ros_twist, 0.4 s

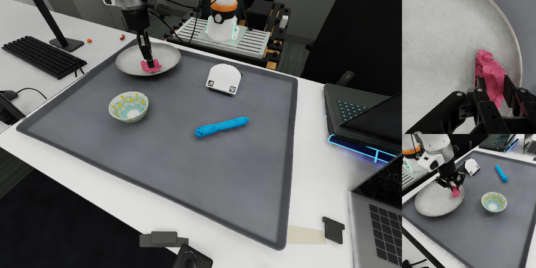R 482 -95 72, 6 12 -99, 76 63 13, 26. Camera 900 302 416, -51 -23 -83, -43 90 2

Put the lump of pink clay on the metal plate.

twist: {linear: {x: -0.001, y: 0.000, z: -0.028}, angular: {x: 0.00, y: 0.00, z: 0.00}}
gripper: {position: 0.008}
